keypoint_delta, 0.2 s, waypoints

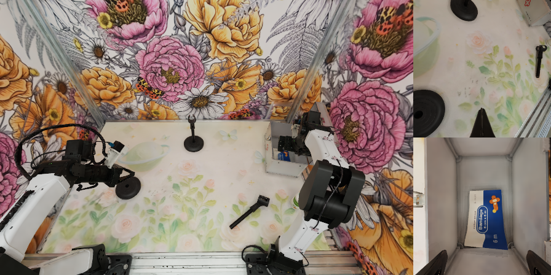R 382 654 489, 9 91 40, 98 0 -21, 94. L -285 605 335, 62 70 37, 76 -39 -52, 0. Camera 797, 0 76 65, 100 0 0

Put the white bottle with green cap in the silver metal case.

R486482453514496513505490514 L500500500500500500500500500
